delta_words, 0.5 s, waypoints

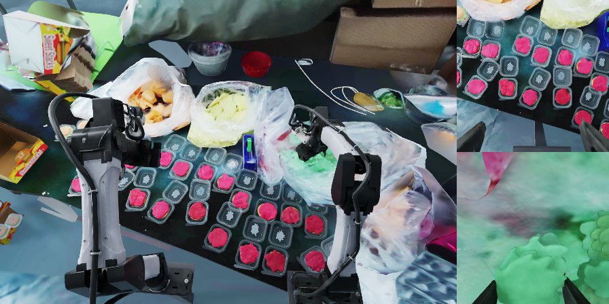R 316 888 580, 1 97 26, 84 -15 52, 58. L -238 612 394, 4 88 47, 100 0 -8, 92. Camera 975, 0 83 55, 100 0 0

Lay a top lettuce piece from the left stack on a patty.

R left 42 up 69 near 56 tipaway 1 cw 5 tipleft 2 close 2 L right 0
